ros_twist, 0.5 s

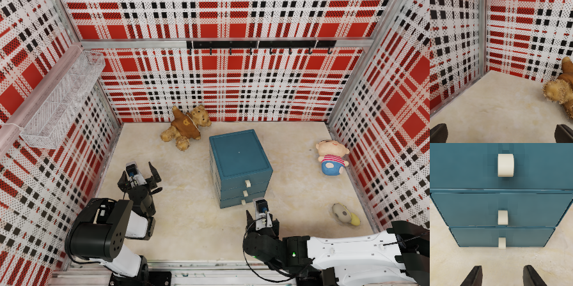R 191 -72 140, 90 20 -38, 22 -98 2, 36. L 354 352 161, 93 37 -2, 37 -93 7, 92. Camera -123 56 881, 64 0 -77, 0 -100 -1

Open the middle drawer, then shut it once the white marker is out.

right_twist: {linear: {x: 0.080, y: 0.018, z: -0.034}, angular: {x: 0.00, y: 0.00, z: 0.00}}
right_gripper: {position: 0.036}
left_twist: {linear: {x: 0.000, y: 0.000, z: 0.000}, angular: {x: 0.00, y: 0.00, z: 0.00}}
left_gripper: {position: 0.092}
